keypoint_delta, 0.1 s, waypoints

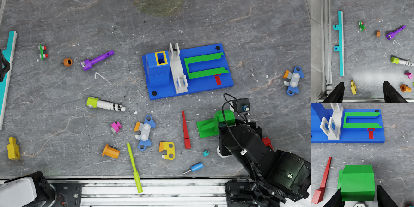R 210 716 181, -12 70 71, 99 0 17, 48. L -361 548 270, 0 91 41, 100 0 1, 60. Camera 815, 1 95 32, 100 -1 0

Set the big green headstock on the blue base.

R499499503499503495490505495 L501500499494500502503500501
